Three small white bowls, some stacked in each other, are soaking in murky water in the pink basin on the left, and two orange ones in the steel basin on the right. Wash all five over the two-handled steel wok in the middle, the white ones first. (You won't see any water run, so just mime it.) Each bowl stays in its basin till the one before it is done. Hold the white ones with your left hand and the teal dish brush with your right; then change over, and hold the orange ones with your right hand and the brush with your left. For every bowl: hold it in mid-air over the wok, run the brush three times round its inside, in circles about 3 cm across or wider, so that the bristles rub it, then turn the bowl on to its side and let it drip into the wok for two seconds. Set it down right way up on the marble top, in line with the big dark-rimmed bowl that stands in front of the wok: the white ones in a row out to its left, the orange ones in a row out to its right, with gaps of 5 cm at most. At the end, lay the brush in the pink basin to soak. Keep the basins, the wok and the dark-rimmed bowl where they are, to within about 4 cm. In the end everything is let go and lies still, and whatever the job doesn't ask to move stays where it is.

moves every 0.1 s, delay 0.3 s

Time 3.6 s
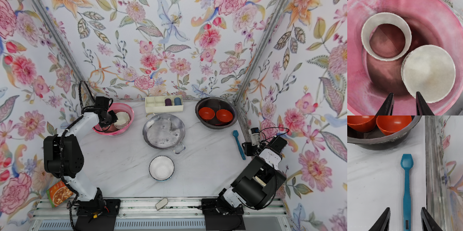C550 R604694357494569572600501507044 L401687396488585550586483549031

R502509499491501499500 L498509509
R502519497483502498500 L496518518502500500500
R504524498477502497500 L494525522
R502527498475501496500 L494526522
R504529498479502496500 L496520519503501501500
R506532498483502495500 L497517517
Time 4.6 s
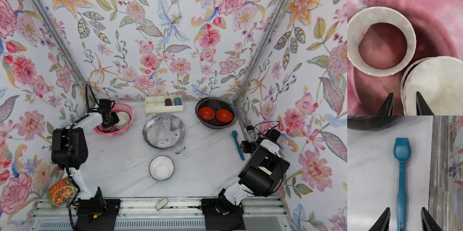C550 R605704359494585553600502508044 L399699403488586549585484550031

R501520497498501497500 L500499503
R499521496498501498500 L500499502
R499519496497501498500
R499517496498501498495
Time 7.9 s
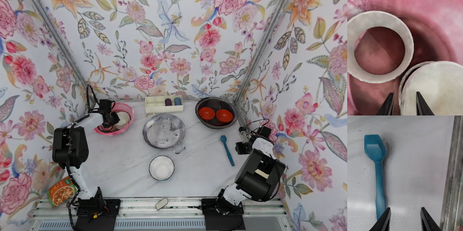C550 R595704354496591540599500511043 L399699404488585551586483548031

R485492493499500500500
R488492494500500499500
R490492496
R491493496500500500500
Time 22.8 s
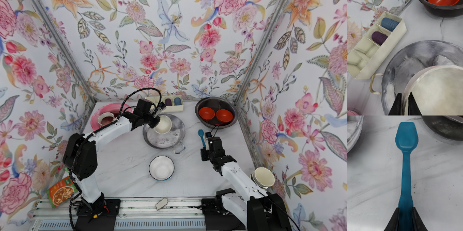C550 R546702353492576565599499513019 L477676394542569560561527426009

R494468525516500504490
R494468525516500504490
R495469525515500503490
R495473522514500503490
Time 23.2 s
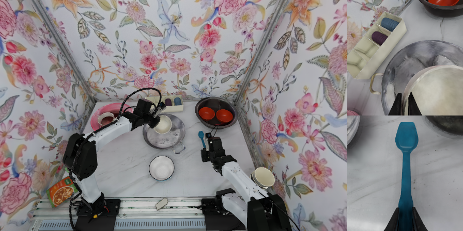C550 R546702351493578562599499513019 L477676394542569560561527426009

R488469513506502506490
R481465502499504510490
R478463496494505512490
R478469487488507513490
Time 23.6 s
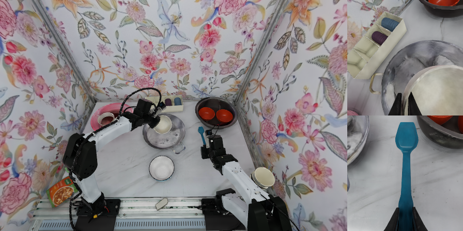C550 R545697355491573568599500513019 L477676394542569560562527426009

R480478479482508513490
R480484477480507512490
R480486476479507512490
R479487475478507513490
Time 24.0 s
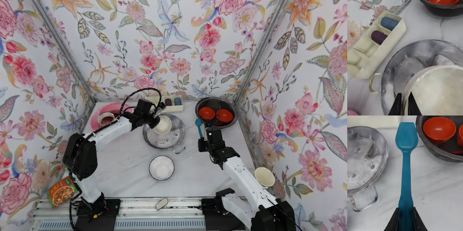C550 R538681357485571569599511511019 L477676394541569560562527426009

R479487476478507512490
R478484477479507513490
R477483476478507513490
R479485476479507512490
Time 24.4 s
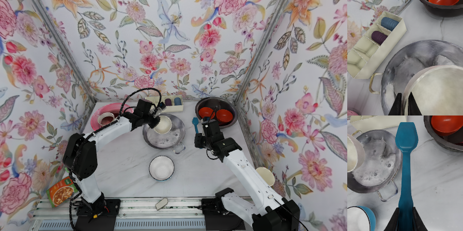C550 R531670354478577560597524504019 L477676394542569560562527426009

R477483477478507512490
R476483477478507512490
R477485479479506511490
R472490482480507510490
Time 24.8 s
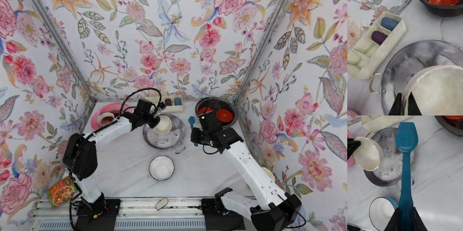C550 R524659350471581551593537495019 L477676394542569560562527426009

R467495486480509510490
R470500490482508507490
R468505498487506504490
R466508505492504501490
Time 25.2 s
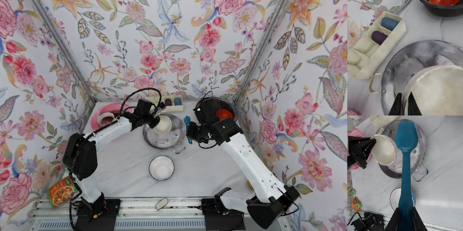C550 R515650347463583542587547485019 L477676394541569560562527426009

R463508509496502500490
R467513512
R473515513499502500490
R478516512
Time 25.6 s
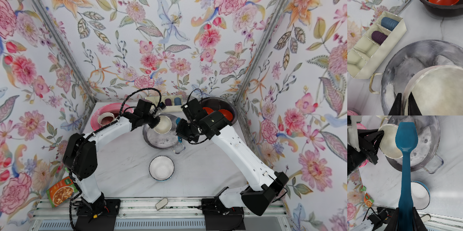C550 R505649346459584536584550478019 L477676394541569560562527426009

R484513509
R486513507499501499490
R487514506
R487516506
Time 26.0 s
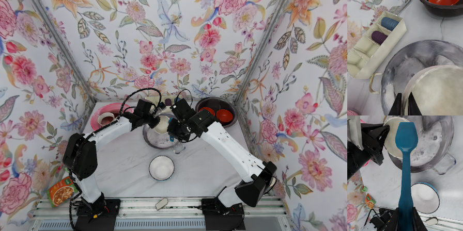C550 R496652349459584534584550478019 L477676394541569560562527426009

R488515505
R489514505499500498490
R490514504
R490515504
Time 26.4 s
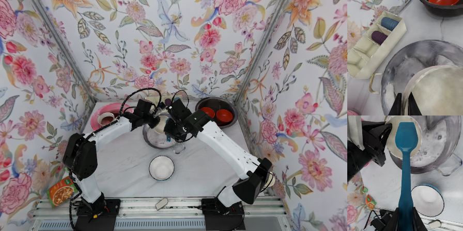C550 R492653350459585534584550478019 L477676394541569560562527426009

R492514504
R494512503
R496511502498501498490
R497511502498501498490
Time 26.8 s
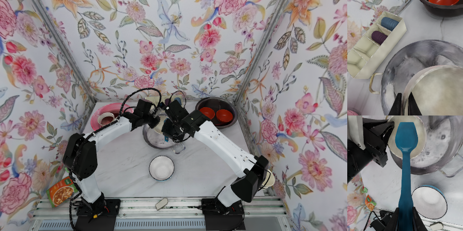C550 R490655351459584534584550479019 L477676394541569560562527426009

R497511502498501498490
R497511501498501498490
R498509501
R499507500
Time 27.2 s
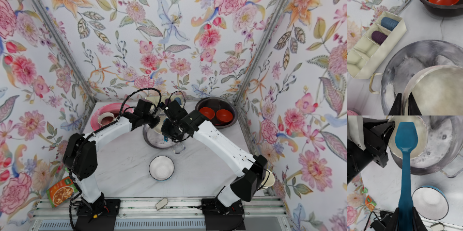C550 R489655351459584534584550478019 L477676394541569560562527426009

R501504500
R501504499
R501504499
R501503499
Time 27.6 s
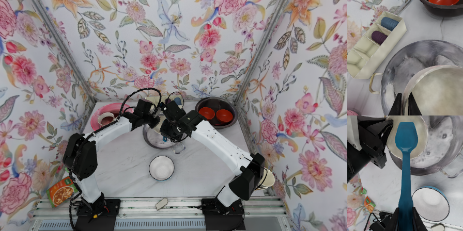C550 R488657352460585534584549477019 L477676394541569560562527426009

hold
hold
hold
R493506504503502500490
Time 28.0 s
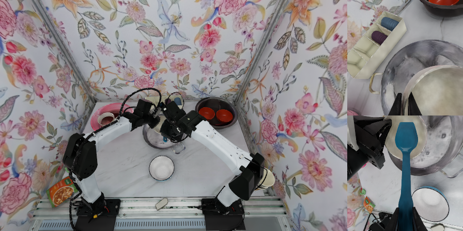C550 R489658352460586533585548477019 L477676394541569560562527426009

R485512507506504500490
R486511507506504501490
R487511508505503501490
R490509510504503501490
R490509508504502501490
R492508505
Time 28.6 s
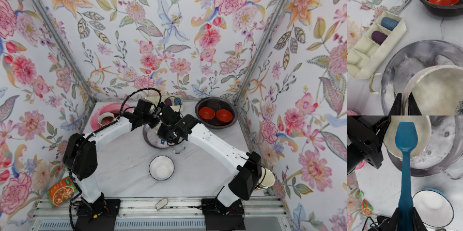C550 R485662352462585536585548477019 L477676394541569560562527426009

R495507505502501500490
R497505507
R497506507501500500490
R498507506
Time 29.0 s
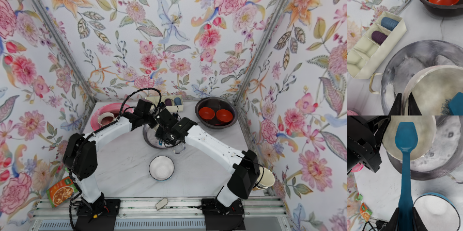C550 R483666353463584538585548477019 L477676394541569560562527426009

R498508506
R499507506500500500490
R499504505
R499501504
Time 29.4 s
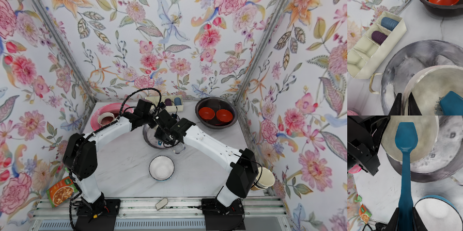C550 R482668354463584539585548477019 L477676394541569560562527426009

R499499502
R500498502
R500498502
R500499502
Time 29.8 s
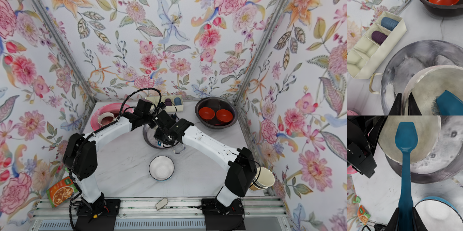C550 R481670354463585538585547477019 L477676394541569560562527426009

R500499501
hold
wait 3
R511506507502504494490
R522512514505509488490
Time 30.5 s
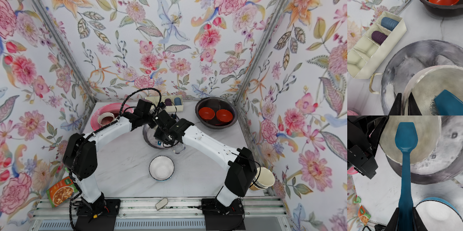C550 R481670355463584539585548477019 L477676394541569560562527426009

R511508525509507493490
R497502531513503500490
R489497528512500504490
R481496519508495508490
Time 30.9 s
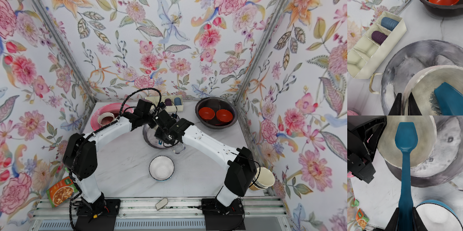C550 R483671357467585542586545476019 L477676394541569560562527426009

R474497509504491511490
R478505493495491509490 L501501498
R485515479487491505490 L502501497
R491514479487493503490 L503501497
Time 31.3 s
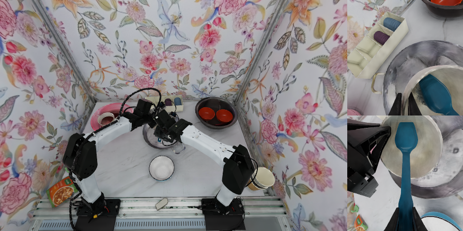C550 R480672362464581546585549481019 L476676394540568561563529427009

R507517474485498496490 L503500498
R521519471484503489490 L502499499
R522518472485504489490 L503498500
R530512479489508486490 L502497502
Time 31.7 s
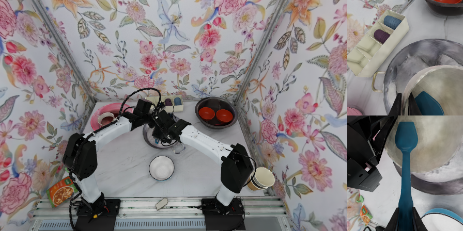C550 R477674359456581538583553483019 L476676394539569561563528427009

R538508485493512483490 L501496503
R533499502503513486490 L501496503
R525490520512513490490 L501496503
R511484528516509497490 L500496503
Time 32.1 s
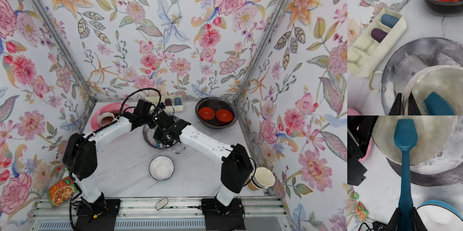C550 R479676355461586532586547479019 L476677393540570559562527426009

R496480533518505504490 L499497502
R494481528515503506490 L498500501
R484486516509497509490 L498500500
R477490507504492512490 L498501499
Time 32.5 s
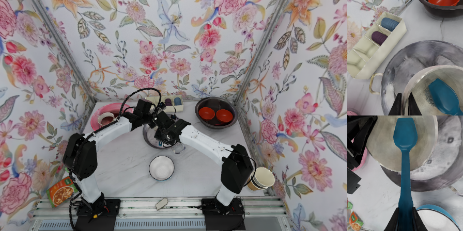C550 R482675359468585541587544477019 L477676394542568560562527426009

R481499492496492510490 L499502498
R488510478488492505490 L500502497
R493511478488494502490 L502501497
R508515474486499495490 L502499499
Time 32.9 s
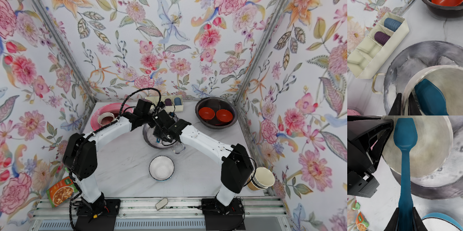C550 R479673362461581544584551482019 L476676395540568562563529428009

R523519472484504489490 L502498500
R524516475486505489490 L501498500
R529508483491508487490 L501497501
R536503489496512484490 L502496502
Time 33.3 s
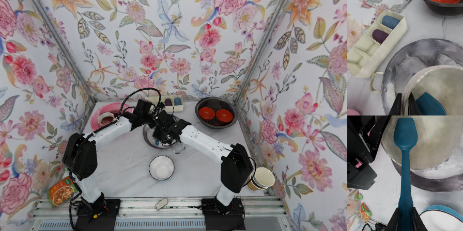C550 R477675358457583535584551482019 L476677394540569560562527427009

R530494506505513487490 L502496503
R523487521513512491490 L500495504
R517487519511510494490 L499496505
R505483526514507500490 L498498503
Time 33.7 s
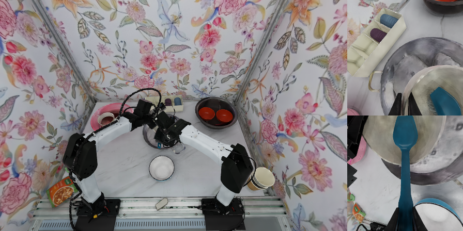C550 R481677355464588532587544477019 L477677393541570559561527426009

R494479531516503506490 L497501500
R492480528515502507490 L497503499
R484486515509496509490 L497504499
R477490505504492511490 L498505497
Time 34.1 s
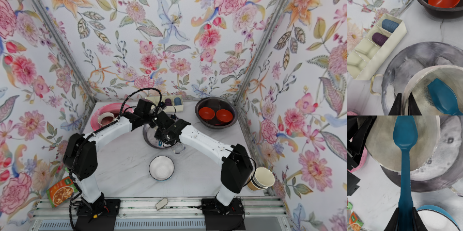C550 R482675359468585541587544477019 L478675394542568561562528426009

R481499491495492509490 L500505495
R489510477487493505490 L501505496
R495512477487495502490 L502503496
R510517474485500494490 L501502498
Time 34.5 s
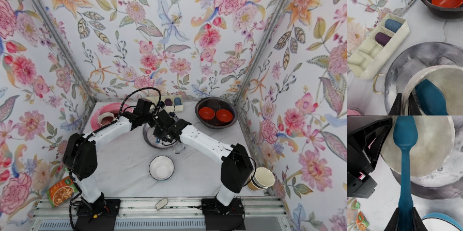C550 R478673362460581543584551483019 L476675395540568562563529428009

R525520471484505488490 L501501500
R525518475486506488490
R529508486492509487490
R535502492497512484490
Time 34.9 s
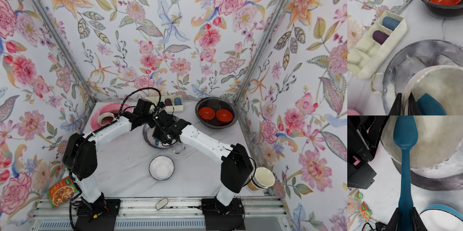C550 R477675357457584534584551482019 L476676394541569560562527427009

R529494507505512487490 L500499502
R521488520512511491490 L499499503
R516489519512509494490 L499499502
R504484526514506501490 L497502501
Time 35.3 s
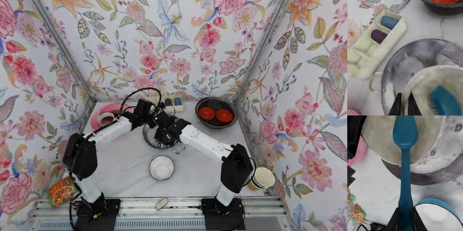C550 R481676355464588532587544477019 L477676393541569559561527426009

R491481530516502507490 L497503500
R490483525514501507490 L497504499
R483488513508496509490 L497504499
R477490504503492511490 L499505496
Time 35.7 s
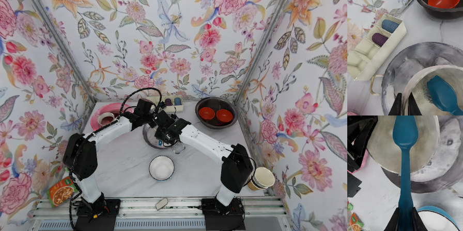C550 R482675360467585541587544477019 L478675394542568561562528426009

R482499490494492509490 L501505495
R492511476486493504490 L501504495
R497513476486495501490 L502502497
R510517473485500494490 L502500499
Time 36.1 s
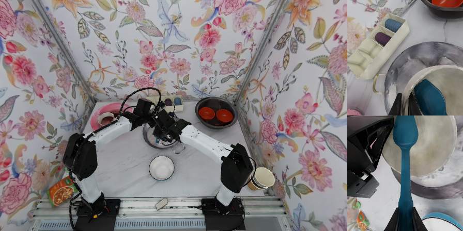C550 R478673362460581543584551483019 L476675395540568562563529428009

R521518474485504489490
R525517476486506488490
R516493489498506493490
R509471500509507497490 L500497502
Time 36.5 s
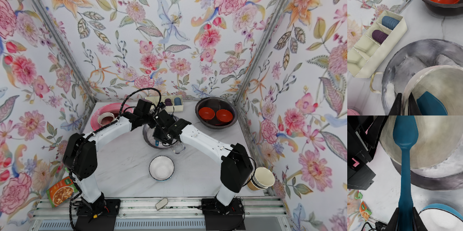C550 R478675357457584533584550481019 L477676394541569560562527426009

R507470502510506498490 L501496503
R505472502508505500490 L500496503
R505477501506504501490 L500496503
R505483499503503501490 L500496503
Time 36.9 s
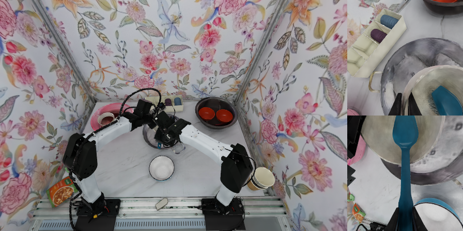C550 R481676355464587532587544478019 L476677393541570559562527426009

R504484498503503501490 L501496502
R503484497502503501490 L501496502
R502485498502502501490 L500496502
R501490498 L500497502
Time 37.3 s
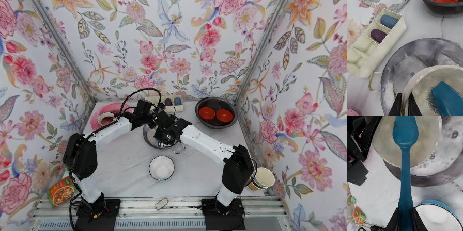C550 R481674356465586536587545478019 L476677393541570559562527426009

R501497499 L500497502
R501502499 L500498501
R500503500 L500498501
R499502500 L500498501
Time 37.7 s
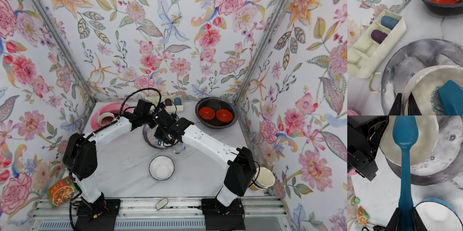C550 R482669356464585539586546477019 L477677394541569559562527426009

R499502500
R499502500
R499502500
R499502500
R499502500
R499502501
R499502501
R499502501
hold
R504490492495498502490
R509478484490496503490
R511474481488495504490
R522475478489495503490
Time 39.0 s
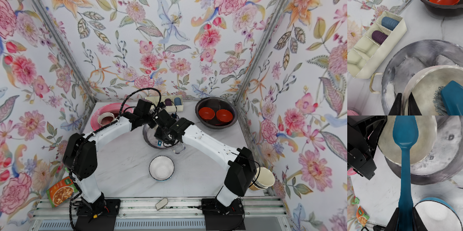C550 R482669355465585539586546477019 L477676394541569560562527426009

R533482474490494500490
R540482471491494499490
R543479474495494500490 L502497501505502500491
R544479478498495501490 L503494501511504501491
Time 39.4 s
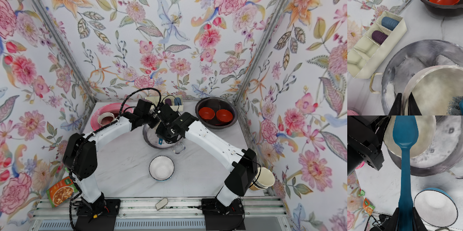C550 R485663352461587530585547475019 L477676394541569560562527426009

R543481482499496501490 L503493502514506501491
R529491484498496500490 L502494500518508503491
R515501486497496499490 L505493500521510503491
R505507489496496499490 L506490500525511503491
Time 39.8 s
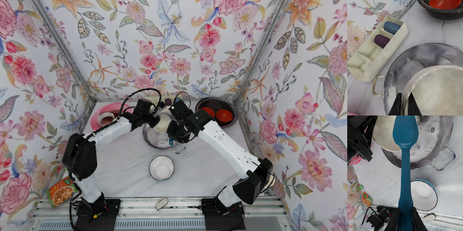C550 R498655347460587528585547475019 L477675395543565563561531427009

R502507491496496499490 L508487500527511503491
R502506492497497500490 L509483501529512502491
R502505493497497500490 L510479500530512502491
R502504495 L509479499529512502491
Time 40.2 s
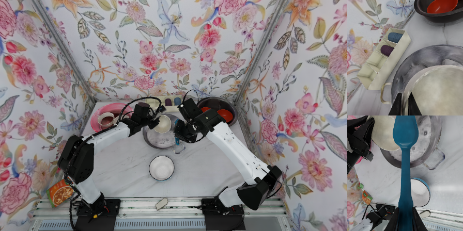C550 R503653346460587528585547476019 L478674395547554570552546429009

R501501496 L509480497529513502491
R501500498 L509480495529513501491
L509481494529514501491
L509482492529514501491
